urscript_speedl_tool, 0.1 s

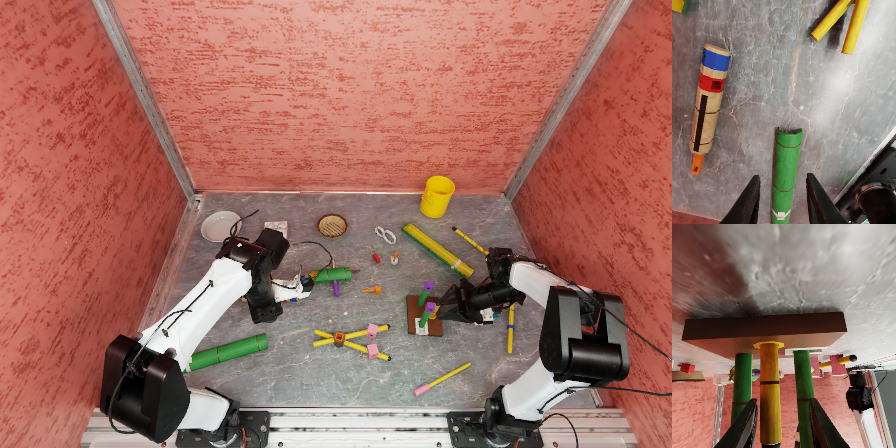R 285 814 377, -71 71 2, -8 -5 -100, 34. L -152 746 336, 2 100 2, 38 1 -93, 33. Camera 883, 1 77 63, 100 -1 0

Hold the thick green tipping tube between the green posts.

speedl(in_tool([0.003, 0.000, -0.095, 0.01, 0.02, -0.02]), a=5) # right
rq_move(163) # right
speedl(in_tool([0.000, 0.000, 0.000, 0.00, 0.00, 0.00]), a=5) # left
rq_move(162) # left
